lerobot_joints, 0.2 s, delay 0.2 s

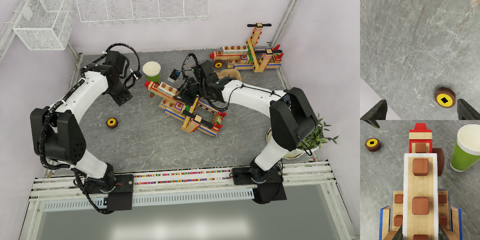R joints 35 94 62 -12 -22 -20, 327 6 155, 33 70 -63, 90 -43 0, 31. L joints -14 90 72 -52 -13 41, 353 254 148, 37 14 -92, -73 -57 -38, 75. Camera -163 7 844, 47 -1 -88, -6 -100 -2
{"right_j1.pos": 35.4, "right_j2.pos": 93.7, "right_j3.pos": 62.4, "right_j4.pos": -11.9, "right_j5.pos": -21.5, "right_j6.pos": -20.0, "right_grip.pos": 34, "left_j1.pos": -13.6, "left_j2.pos": 89.8, "left_j3.pos": 72.1, "left_j4.pos": -52.1, "left_j5.pos": -12.7, "left_j6.pos": 41.4, "left_grip.pos": 81}

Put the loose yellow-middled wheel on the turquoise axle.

{"right_j1.pos": 35.4, "right_j2.pos": 93.7, "right_j3.pos": 62.4, "right_j4.pos": -11.9, "right_j5.pos": -21.5, "right_j6.pos": -20.0, "right_grip.pos": 0, "left_j1.pos": -7.5, "left_j2.pos": 101.8, "left_j3.pos": 78.2, "left_j4.pos": -69.1, "left_j5.pos": -11.9, "left_j6.pos": 51.3, "left_grip.pos": 82}
